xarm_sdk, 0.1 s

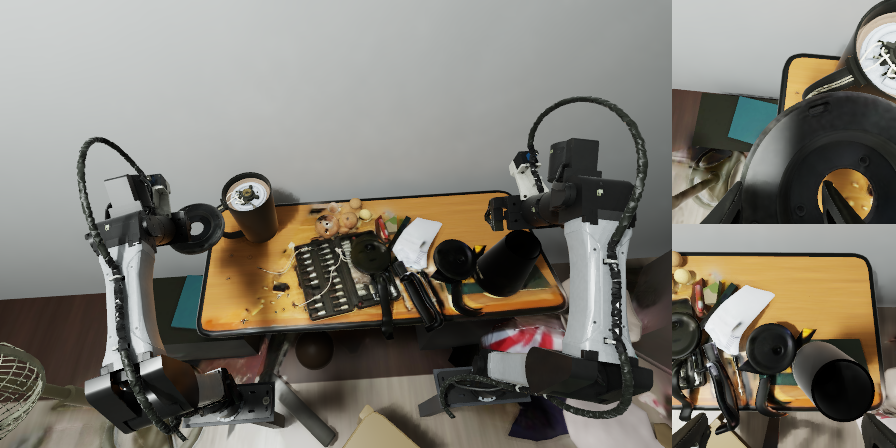R 280 -345 311, 48 1 -88, 1 -100 -1, 93. L 340 382 261, 56 8 -82, 11 -99 -2, 49. Camera -103 29 923, 54 -1 -84, -7 -100 -3
right.set_servo_cartesian([279.7, -344.7, 311.1, -179.7, -28.8, 0.6])
right.set_gripper_position(850)
left.set_servo_cartesian([339.6, 381.9, 260.6, -178.3, -34.8, 5.3])
left.set_gripper_position(450)

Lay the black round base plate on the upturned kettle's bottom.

right.set_servo_cartesian([279.7, -344.6, 311.1, -179.6, -28.8, 0.6])
left.set_servo_cartesian([353.3, 365.2, 276.2, -179.5, -30.9, 4.3])
left.set_gripper_position(59)
